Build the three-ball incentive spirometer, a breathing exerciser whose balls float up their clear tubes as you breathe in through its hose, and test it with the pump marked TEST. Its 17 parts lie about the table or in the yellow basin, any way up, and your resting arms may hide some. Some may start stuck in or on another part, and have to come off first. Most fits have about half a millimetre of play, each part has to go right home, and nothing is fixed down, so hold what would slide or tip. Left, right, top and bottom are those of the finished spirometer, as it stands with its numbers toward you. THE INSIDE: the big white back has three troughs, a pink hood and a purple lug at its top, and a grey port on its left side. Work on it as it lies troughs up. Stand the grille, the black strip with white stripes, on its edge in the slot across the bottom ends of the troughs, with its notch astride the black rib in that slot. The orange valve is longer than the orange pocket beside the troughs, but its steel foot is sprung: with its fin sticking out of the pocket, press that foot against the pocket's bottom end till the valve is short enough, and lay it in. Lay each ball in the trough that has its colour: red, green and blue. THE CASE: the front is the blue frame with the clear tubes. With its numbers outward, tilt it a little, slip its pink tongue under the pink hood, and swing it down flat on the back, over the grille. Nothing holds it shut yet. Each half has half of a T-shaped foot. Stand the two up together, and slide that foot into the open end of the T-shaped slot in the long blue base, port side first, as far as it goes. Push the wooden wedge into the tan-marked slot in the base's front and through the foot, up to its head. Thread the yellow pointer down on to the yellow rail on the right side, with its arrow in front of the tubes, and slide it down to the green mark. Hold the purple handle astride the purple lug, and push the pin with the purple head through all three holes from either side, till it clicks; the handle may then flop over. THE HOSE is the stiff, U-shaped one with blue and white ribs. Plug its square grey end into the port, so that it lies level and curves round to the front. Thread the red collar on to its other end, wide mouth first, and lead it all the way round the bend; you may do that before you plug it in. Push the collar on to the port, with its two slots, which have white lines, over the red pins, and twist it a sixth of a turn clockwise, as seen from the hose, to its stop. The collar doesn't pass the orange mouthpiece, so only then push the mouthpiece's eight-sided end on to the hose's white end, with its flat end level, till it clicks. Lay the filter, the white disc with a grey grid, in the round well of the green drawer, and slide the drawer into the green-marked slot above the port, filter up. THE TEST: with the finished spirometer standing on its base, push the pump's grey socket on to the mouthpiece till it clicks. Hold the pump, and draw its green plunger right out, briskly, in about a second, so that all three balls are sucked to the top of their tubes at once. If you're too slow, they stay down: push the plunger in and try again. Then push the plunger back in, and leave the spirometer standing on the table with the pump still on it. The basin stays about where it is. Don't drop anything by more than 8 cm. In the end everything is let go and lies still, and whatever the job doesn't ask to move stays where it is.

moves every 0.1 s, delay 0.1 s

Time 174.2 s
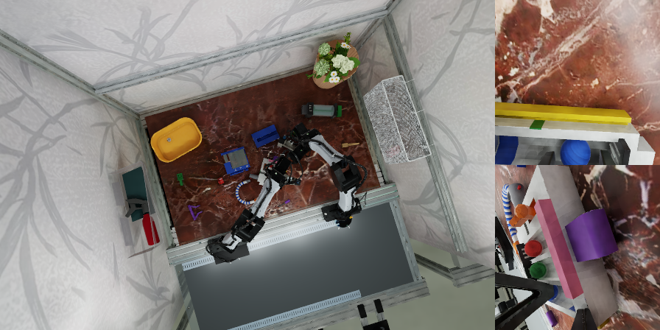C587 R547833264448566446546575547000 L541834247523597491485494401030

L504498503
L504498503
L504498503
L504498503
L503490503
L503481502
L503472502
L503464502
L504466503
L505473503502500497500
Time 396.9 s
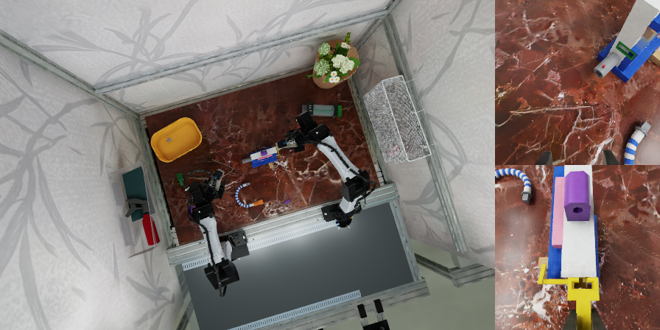C587 R540805281439577482470499595009 L470809247543567561588485454035

R501507499
R501507499
R501507499
R501506500
R502506501
R502506501
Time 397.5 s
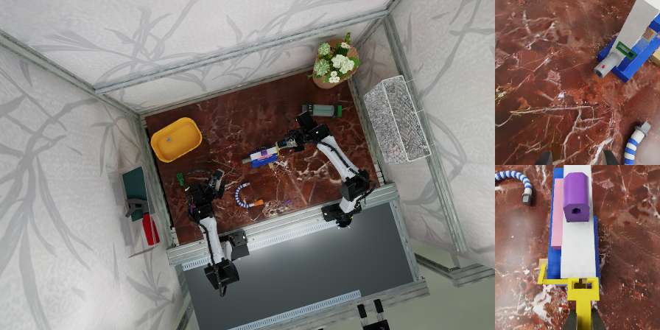C587 R540805281439577481470500596010 L470809247543567561588485454035

R502505501
R502505501
R502505501
R502505501
R502505501
R502505501
R502505501
R502505501 L512496507501503500464
R502505501 L525493515502506501464
R502505501 L534489522503507501486
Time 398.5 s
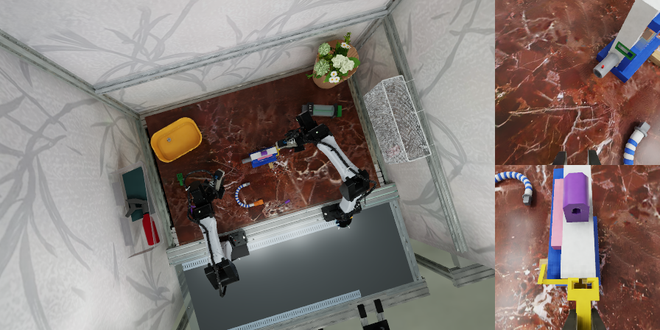C587 R540805281438576481471500596010 L472809248544567560587485453007

R502505501 L524489521503504502500
R502505501 L520487523504502502500
R502505501 L522487525504503502500
R502505501 L530486529504504503500
R502505501 L522488523504503502500
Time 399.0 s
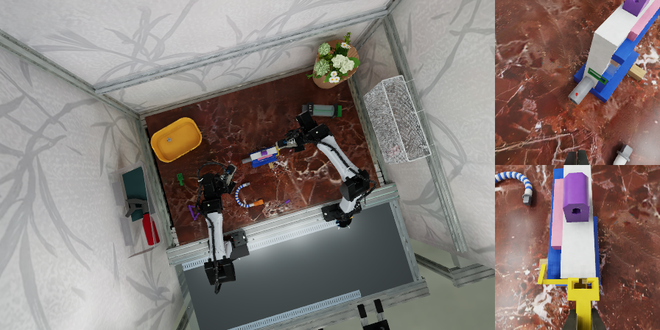C587 R540805281438576481471500596010 L485806254550566556581486443000

R502505501 L521488524504502502500
R502505501 L523487525504503502500
R502505501 L527486528504504503500
R502505501 L523488523505503502500
R502505501 L518489520504501502500
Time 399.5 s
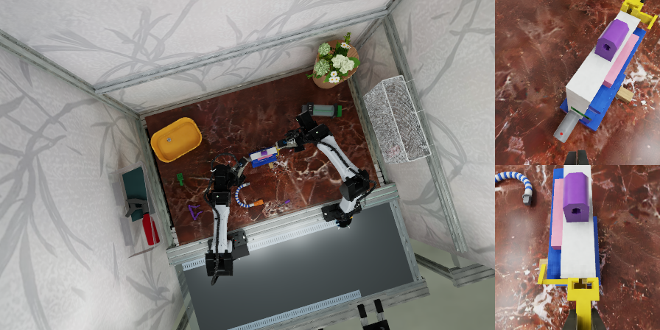C587 R540805281438576481471500596010 L497802262554565553576489436000

R502505501 L514491518504501502500
R502505501 L515491518504501502500
R502505501 L513491516504501501500
R502505501 L511492514503501501500
R502505501 L508493514503500501500
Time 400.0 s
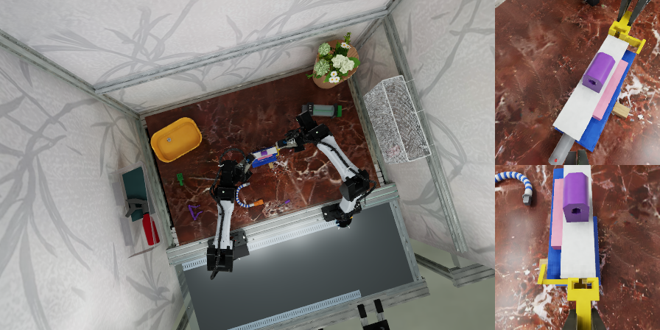C587 R540805281438576481471500596010 L503800267556565552573491433000

R502505501 L508493513503500501500
R502505501 L507494511
R502505501 L508494512503500501500
R502505501 L507493512503500501500
R502505501 L505494511
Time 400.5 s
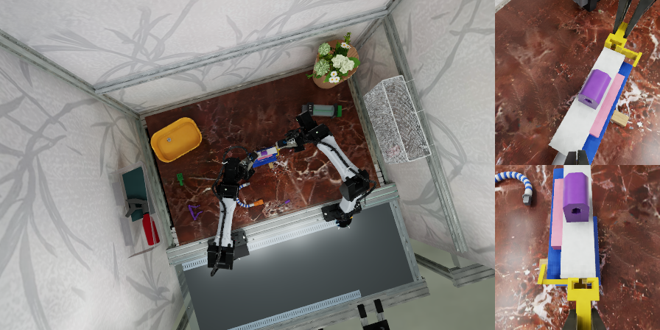C587 R540805281438576481471500596010 L506799269557564552572492431000

R502505501 L503495509
R502505501 L501496507
R502505501 L501497507
R502505501 L501497507
R502505501 L501496507
R502505501 L500496506
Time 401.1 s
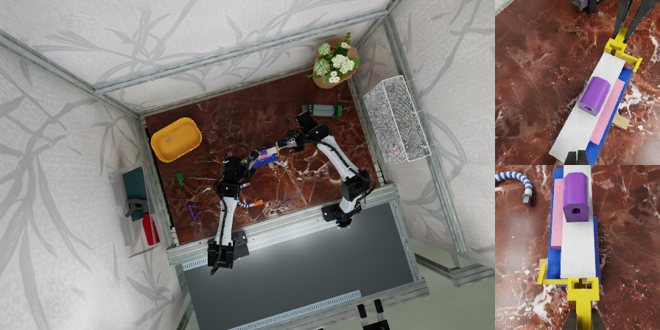C587 R540805281438576481471500596009 L507799270556564552572493431000

R502505501 L500497504
R502505501 L500498502
R502505501
R502505501
R502505501
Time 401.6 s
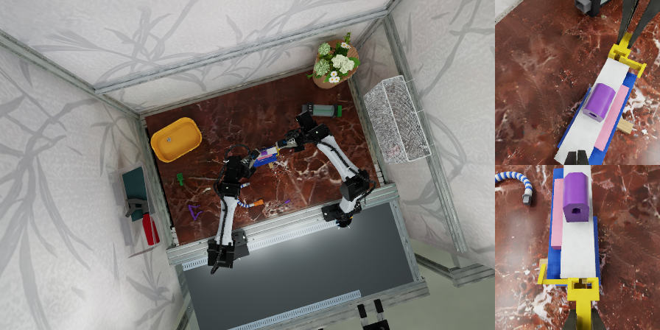C587 R540805281438576481471500596009 L507798272556563554573494432000

R502505501
R501504500 L500505501
R500503500500500497500 L500509502
R500502499500499496500 L501514502499501500500
R499501499500499496500 L501517501
R499501498501499496500 L500516499
R499500498501498496500 L500515497
R499499498500498495500 L500515496
